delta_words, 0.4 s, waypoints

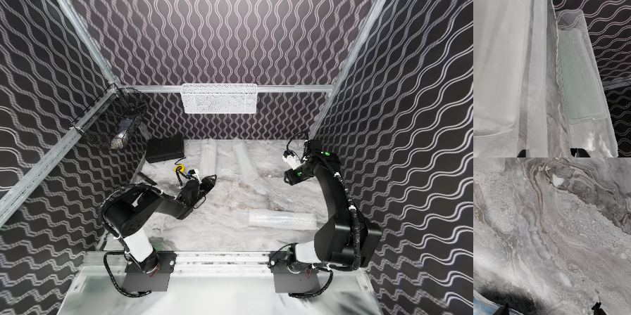R 258 621 375, -15 94 30, 91 1 42, 56. L -127 722 434, 46 29 84, 50 -87 2, 34. Camera 800, 0 78 63, 100 0 0

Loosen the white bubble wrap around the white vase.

R left 67 tipaway 1 close 1 L left 12 up 7 near 52 tipaway 2 tipleft 6
